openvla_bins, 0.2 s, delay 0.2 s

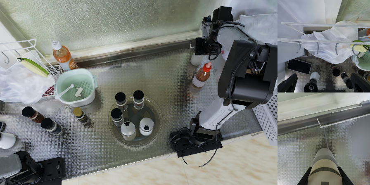R 277 -185 817, -1 3 100, 100 0 1, 43. L -488 -68 526, -11 -1 99, 98 -19 10, 94. Camera 742, 0 -44 -90

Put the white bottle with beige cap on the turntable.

128 129 126 126 128 130 0 128 128 128 128 128 128 255
